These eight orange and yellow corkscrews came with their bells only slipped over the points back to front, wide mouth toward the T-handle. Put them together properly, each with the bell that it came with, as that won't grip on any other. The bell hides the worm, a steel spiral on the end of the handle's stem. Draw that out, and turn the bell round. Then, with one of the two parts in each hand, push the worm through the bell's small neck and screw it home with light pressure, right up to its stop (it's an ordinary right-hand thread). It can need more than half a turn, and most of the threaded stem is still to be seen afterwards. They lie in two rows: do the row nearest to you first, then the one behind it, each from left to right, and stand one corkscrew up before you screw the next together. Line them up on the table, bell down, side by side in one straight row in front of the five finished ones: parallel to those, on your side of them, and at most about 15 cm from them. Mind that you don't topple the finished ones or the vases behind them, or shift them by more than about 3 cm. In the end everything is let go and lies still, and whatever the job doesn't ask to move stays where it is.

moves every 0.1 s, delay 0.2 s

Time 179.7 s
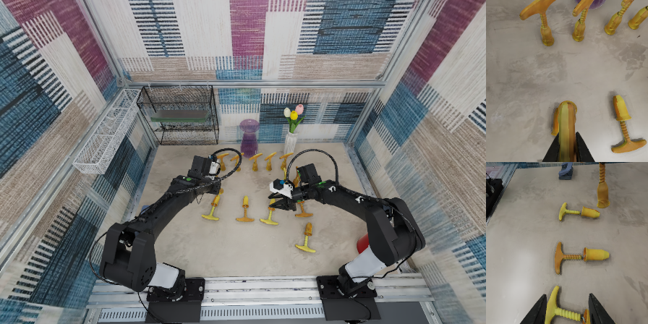C550 R526689351415553503511511599037 L468684373518583552597492478012

R552525467455552468500 L470528536482488507490
R551523467459553467500 L477525529488492505490
R550521468465552468500 L483521512491495504490
R547520467470551468500 L486517505494496503490
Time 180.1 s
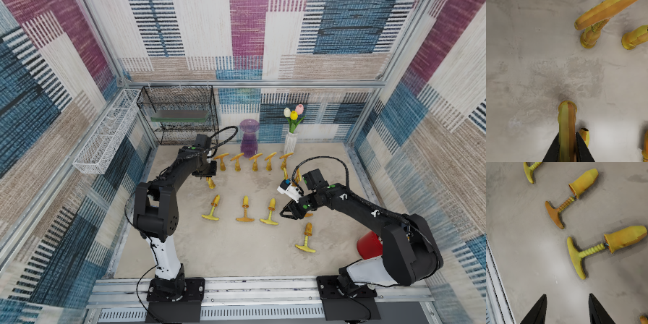C550 R541696342440580507566544560037 L459693393505594533600496497012

R545518468476547469500 L488516497495497503490
R542516471481545470500 L489517494495497503490
R539513475487540472500 L489516493495497503490
R536511477490536474500 L489518491494497503490
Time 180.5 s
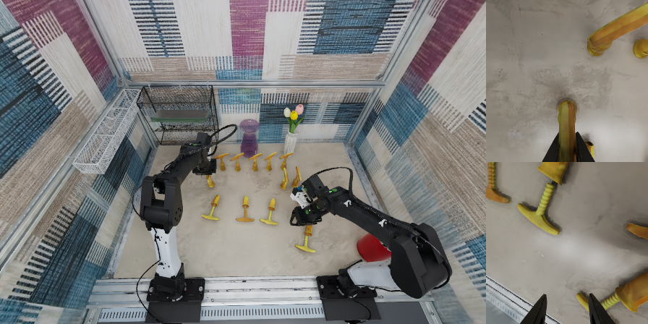C550 R552702333468595503594532510037 L458696395504595532600496498012

R532508480494530477500 L488518490494497503490
R529507482496525479500 L488517490494497503490
R523504485498517483500 L488516490494497503490
R518502488499511487500 L489515491494497503490
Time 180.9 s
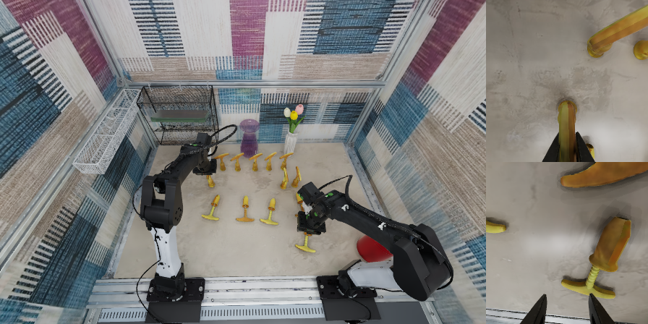C550 R560706326488599500597511477037 L458697395504595532600496498012

R513500492500506491500 L489515491494497503490
R511499494500503493500 L488515491494497503490
R509498496501500494500 L489513491495497503490
R508497496501499495500 L491511491495498503490
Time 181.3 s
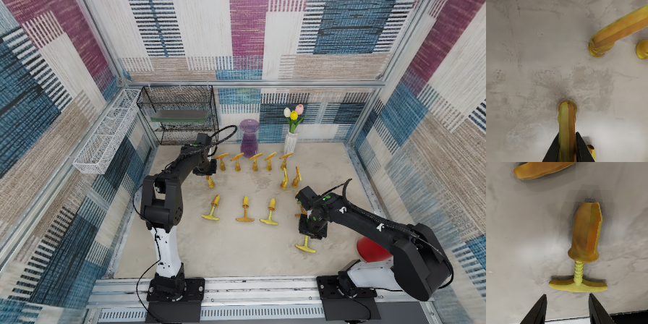C550 R562707324495600499594504467037 L458697395504595532600496499012

R508497496501498495500 L492511491495498503490
R507497496500498496500 L492511491495498503490
R506497496500498496500 L492511491495498503490
R505498497500498497500 L492511491495499503490
